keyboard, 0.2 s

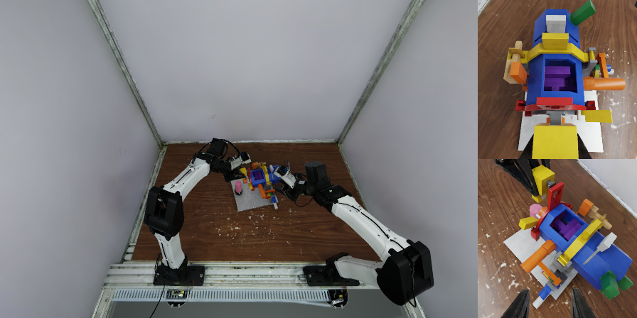R 162 704 438, -62 60 50, 56 -11 82, 41. L 1 730 518, 70 69 17, 23 0 -97, 28. Camera 910, -1 77 64, 100 2 0

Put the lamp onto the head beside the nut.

L> x13
